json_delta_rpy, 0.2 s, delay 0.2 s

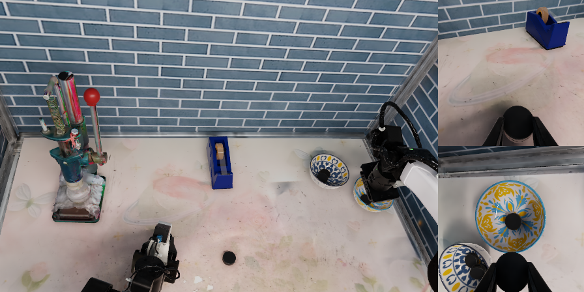R 465 -407 114, 25 -33 -91, -97 -7 -24, 33. L 377 160 48, 89 -28 -35, -31 -95 -2, 33. Camera 3 194 888, 61 -19 -77, -12 -98 14

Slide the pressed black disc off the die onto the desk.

{"right": {"position": {"x": -0.2, "y": -0.3, "z": -0.3}, "rotation": {"roll": 0.1, "pitch": 0.1, "yaw": -0.2}, "grip": 0.21}, "left": {"position": {"x": -2.3, "y": -17.6, "z": -14.5}, "rotation": {"roll": 0.0, "pitch": 0.5, "yaw": -1.7}, "grip": 0.20}}
